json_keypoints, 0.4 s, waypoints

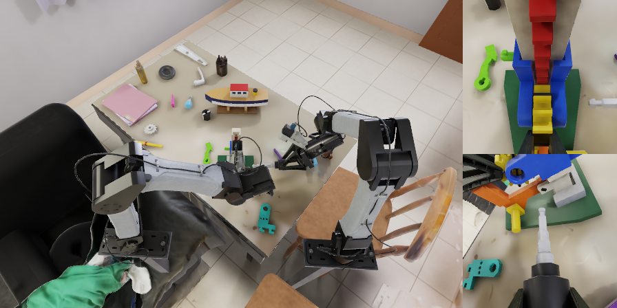R 266 -147 75, -21 78 -59, 89 -9 -45, 36. L 221 13 100, 74 3 -67, 3 -100 -1, 14. Camera -189 0 857, 53 3 -85, 5 -100 -1
{"right": {"points": [291.0, -240.4, 145.9, 240.8, -144.2, 87.7, 290.4, -149.5, 62.8]}, "left": {"points": [132.1, 8.5, 180.4, 221.8, -4.3, 99.9, 220.7, 29.3, 100.3]}}

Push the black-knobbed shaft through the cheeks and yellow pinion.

{"right": {"points": [284.3, -237.6, 142.0, 247.0, -134.4, 92.4, 264.8, -134.3, 83.2]}, "left": {"points": [132.0, 8.8, 179.5, 221.6, 2.6, 99.4, 220.9, 22.6, 99.5]}}
